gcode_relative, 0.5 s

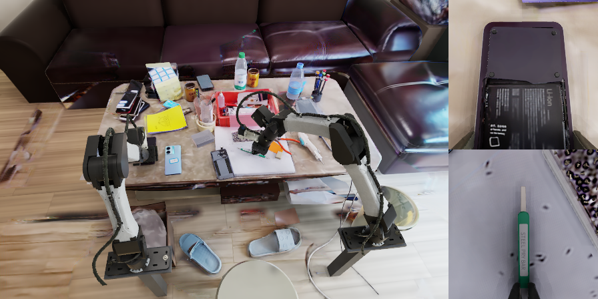R 409 -56 31, 18 32 -93, 87 -50 -1, 8. L 459 415 14, 65 1 -76, 2 -100 0, 74. Camera -296 152 901, 64 -7 -76, -10 -99 0

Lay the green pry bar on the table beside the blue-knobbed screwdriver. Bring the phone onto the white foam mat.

T1 G91 G1 X1.2 Y1.6 Z48.8 A-0.1 B0.1 C0.0 S0.0
T2 G91 G1 X0.8 Y-0.3 Z47.1 A-0.4 B0.3 C0.0 S32.9
